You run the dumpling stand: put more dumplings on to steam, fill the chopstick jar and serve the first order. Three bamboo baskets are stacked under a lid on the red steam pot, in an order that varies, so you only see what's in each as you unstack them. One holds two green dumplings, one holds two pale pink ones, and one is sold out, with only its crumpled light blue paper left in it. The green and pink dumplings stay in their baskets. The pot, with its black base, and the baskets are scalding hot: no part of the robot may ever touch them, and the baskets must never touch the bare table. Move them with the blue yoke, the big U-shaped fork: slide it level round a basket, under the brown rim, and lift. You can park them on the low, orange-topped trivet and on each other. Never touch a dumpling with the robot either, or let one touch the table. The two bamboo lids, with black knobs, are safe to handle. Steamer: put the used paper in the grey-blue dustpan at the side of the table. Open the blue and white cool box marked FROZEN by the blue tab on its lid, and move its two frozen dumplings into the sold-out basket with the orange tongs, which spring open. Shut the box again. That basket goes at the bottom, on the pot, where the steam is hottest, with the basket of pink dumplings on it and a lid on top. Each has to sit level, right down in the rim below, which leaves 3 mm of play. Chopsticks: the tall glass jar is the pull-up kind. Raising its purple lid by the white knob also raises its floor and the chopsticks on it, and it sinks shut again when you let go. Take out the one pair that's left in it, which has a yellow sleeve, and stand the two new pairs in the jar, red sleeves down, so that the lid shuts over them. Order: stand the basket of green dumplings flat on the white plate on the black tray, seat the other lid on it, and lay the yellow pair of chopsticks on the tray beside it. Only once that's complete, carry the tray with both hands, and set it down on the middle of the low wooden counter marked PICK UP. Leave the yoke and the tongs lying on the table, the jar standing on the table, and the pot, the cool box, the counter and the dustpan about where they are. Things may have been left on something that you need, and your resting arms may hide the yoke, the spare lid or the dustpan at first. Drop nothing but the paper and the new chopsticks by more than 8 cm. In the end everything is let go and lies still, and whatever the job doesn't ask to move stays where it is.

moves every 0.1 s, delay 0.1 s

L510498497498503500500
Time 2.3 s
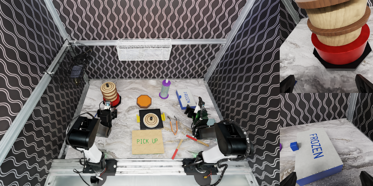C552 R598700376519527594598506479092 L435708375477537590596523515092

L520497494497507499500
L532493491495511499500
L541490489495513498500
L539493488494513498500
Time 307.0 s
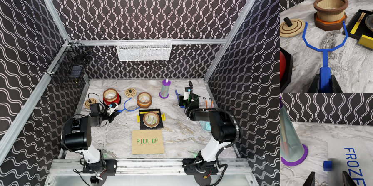C552 R578698400490538592599501511039 L458708367569547555560505420016

L508500494497504496490
L508500493496504496490
L506500494497504497490
L504501495497502498490
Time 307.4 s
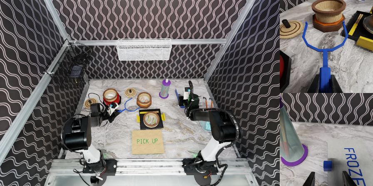C552 R578698400490538592599501511039 L459708367571546553558504419016

L502502496497501499490
L501503497
L500502498
hold
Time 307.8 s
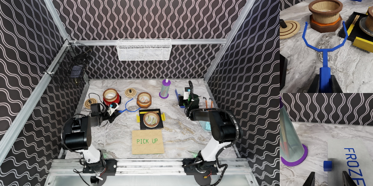C552 R578698400490538592599501511039 L460708366572546551557502418016

hold
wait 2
L503499503
L506500504
L508500506
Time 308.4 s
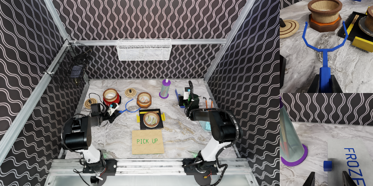C552 R578698400490538592599501511039 L461708366573546550556501417016

L507500508
L506499510
L505498512502497501490
L504499512502496502490
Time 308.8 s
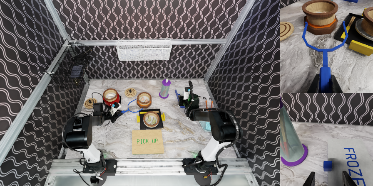C552 R578698400490538592599501511039 L465708366575546548554500416016

L504500512502496502490
L501500511501496502490
L498499510501496502490
L495499509502496502490
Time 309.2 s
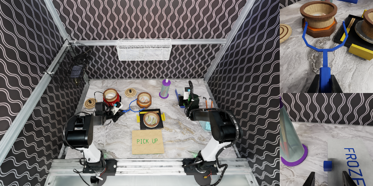C552 R578698400490538592599501511039 L467708367575546547554500416016

L495500507502496502490
L495500506501496502490
L495501506501496502490
L498500507501496502490
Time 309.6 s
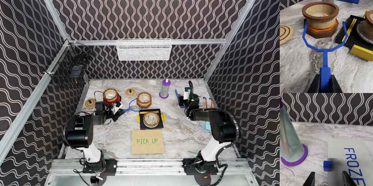C552 R578698400490538592599501511039 L467708368574546549555500416016

L502499509501497501490
L505499508
L507499508
L507499508
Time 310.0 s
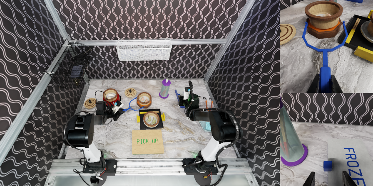C552 R578698400490538592599501511039 L468708370573547550557501418016

L507498508
L507498508
L507497508
L508497509
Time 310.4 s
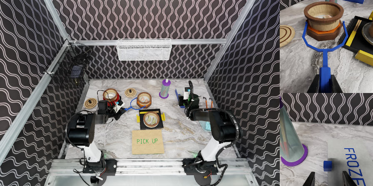C552 R578698400490538592599501511039 L470708372573547550557501418016

L509497510
L511498512
L512498513
L513498513
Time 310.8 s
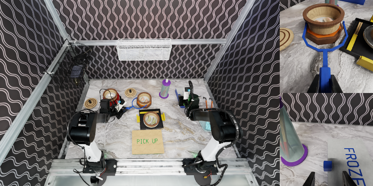C552 R578698400490538592599501511039 L473708374573547550556500417016

L513497513
L514497513
L514497513
L513497513
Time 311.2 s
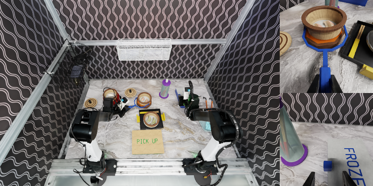C552 R578698400490538592599501511039 L478709377573547550556500417016

L513497513
L513497513
L513497513
L509496509
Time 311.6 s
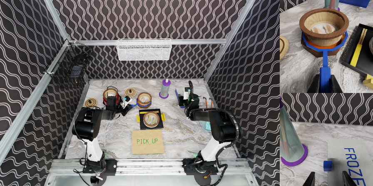C552 R578698400490538592599501511039 L482709380573548549556500417016

L505495506
L501485502
L500476500
L500472500
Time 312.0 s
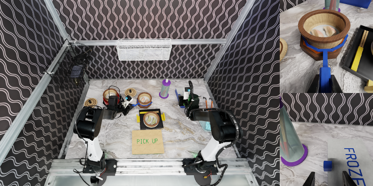C552 R578698400490538592599501511039 L484709381572548549557499418016

L500467501503500500490
L501465501503500500490
L500467499
L500466498
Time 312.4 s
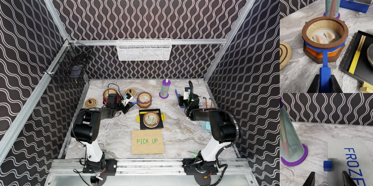C552 R578698400490538592599501511039 L484703381572548550557500418016

L500462499
L501469503504501499490
L501479504505501499490
L501489505504501499490
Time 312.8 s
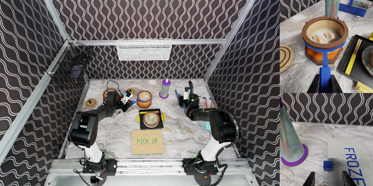C552 R578698400490538592599501511039 L484697381572549550557499418016

L501491503504501499490
L501491503504501499490
L501491503504501499490
L501491503504501499490
L501491503504501499490
L502491503504501499490
L502491503504501499490
L502492503503501499490
L501493502
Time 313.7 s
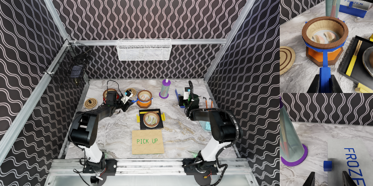C552 R578698400490538592599501511039 L484696381572548550557500418016

L501494501
L501496500
L501497499
L501497499
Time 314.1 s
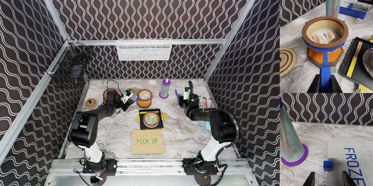C552 R578698400490538592599501511039 L484695382572547550557501418016

L501498500
L500498500
L500498500
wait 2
L494494497500496500490
L489490495500493500490
L480483491500487500490
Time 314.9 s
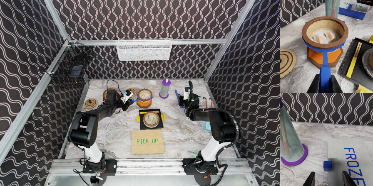C552 R578698400490538592599501511039 L484693382573546551557502418016

L471484487497481501490
L462488485494476501490
L457490486492472501490
L454493487491470501490
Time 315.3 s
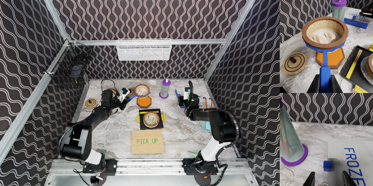C552 R578698400490538592599501511039 L479680378566541563567506426016

L453497488490469501490
L451501490489468500490
L449506492489468500490
L448511493488468500490
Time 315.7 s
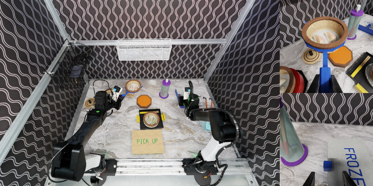C552 R578698400490538592599501511039 L468670375550539577583506444016

L446515494489467500490
L445519496490467500490
L446521498491469500490
L456523499492475500490
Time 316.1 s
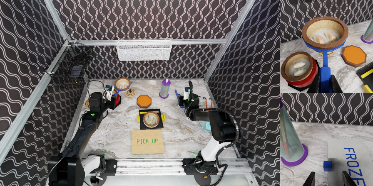C552 R578698400490538592599501511039 L455666373529541586594503467016

L461526499492478501490
L466527499493481501490
L467525499494483501490
L470523499495484500490
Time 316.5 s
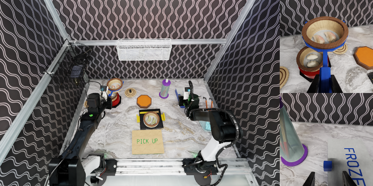C552 R578698400490538592599501511039 L446669373515544589598502482016

L476520499496487500490
L481521499496489501490
L484521499497491501490
L484522500497491501490
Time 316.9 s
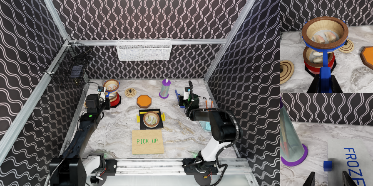C552 R578698400490538592599501511039 L442671373509545589599501489016

L484522501498491501490
L484521502499491501490
L485519502499491501490
L486517502498492501490
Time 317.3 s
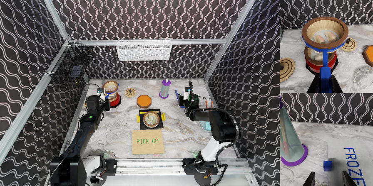C552 R578698400490538592599501511039 L441674373507546589600501491016

L487515502498493501490
L488514502498493501490
L489515502498493501490
L489515502498493501490
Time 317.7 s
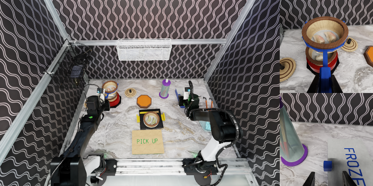C552 R578698400490538592599501511039 L440674373506545589600501492016

L491514501497494500490
L493509500498496500490
L496502500
L498500500
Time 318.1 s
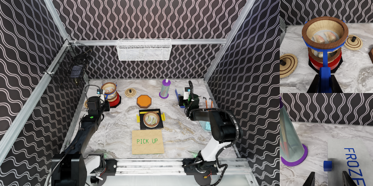C552 R578698400490538592599501511039 L438678373502548588600501497016

hold
hold
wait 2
L501504499
L500507499
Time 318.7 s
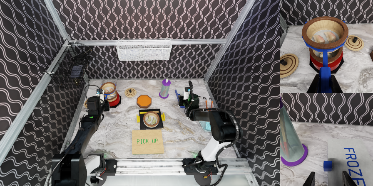C552 R578698400490538592599501511039 L438678373501547588600501498016

L500509500
L500509500
L500508501
L499508501
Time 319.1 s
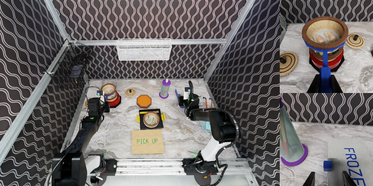C552 R578698400490538592599501511039 L438681373501548588600501498016

L499505502
L500501502
L501498502
L501498502
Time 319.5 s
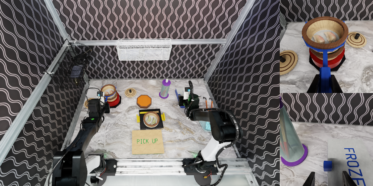C552 R578698400490538592599501511039 L437683373500548588600501499016

hold
hold
L501503501
L501505501
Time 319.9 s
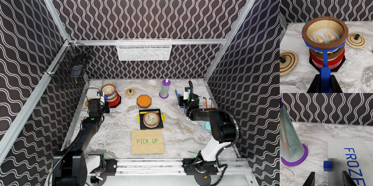C552 R578698400490538592599501511039 L437682373500547588600501499016

L501508500
L501510500
L501510500
L501509501
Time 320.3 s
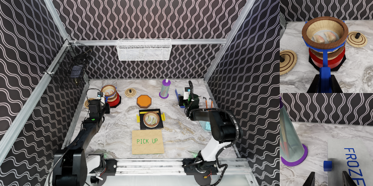C552 R578698400490538592599501511039 L437685373500548588600501499016

L501508500
L501509499
L501511498
L501514497
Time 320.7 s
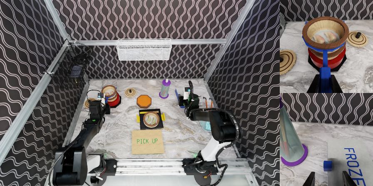C552 R578698400490538592599501511039 L437687373501546589600501499016

L501512497
L500510496
L500507497
L500507497
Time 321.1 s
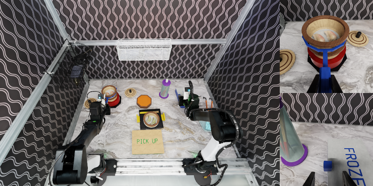C552 R578698400490538592599501511039 L437688373501545589600501498016

L500508497497500500490
L500509496497500500490
L500510487495500500490
L500511478493500500490
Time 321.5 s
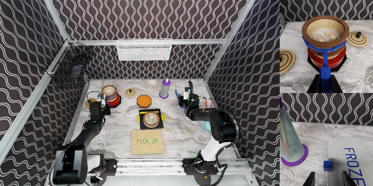C552 R578698400490538592599501511039 L437689373501545589600501498016

L500508474494500500490
L500503473496500500490
L500505475496500500490
L500508475495500500490
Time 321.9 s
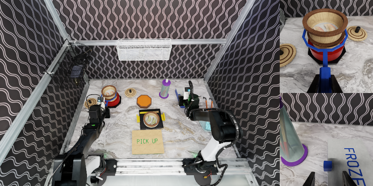C552 R578698400490538592599501511039 L437689367501547588600501499016

L500509476495500500490
L500509476495501500490
L500508476495501500490
L500508476495501500490
